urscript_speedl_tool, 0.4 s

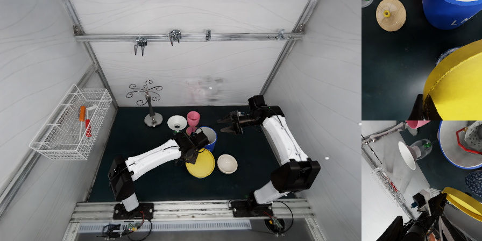R 206 586 456, -87 48 14, 37 80 -48, 49. L 30 720 350, 4 95 30, 93 8 -35, 4. Camera 888, 0 77 64, 100 0 0

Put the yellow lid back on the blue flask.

speedl(in_tool([-0.019, -0.003, 0.019, -0.03, -0.06, -0.04]), a=5) # right
rq_move(118) # right
speedl(in_tool([0.025, -0.016, -0.048, 0.12, 0.62, 0.40]), a=5) # left
rq_move(255) # left
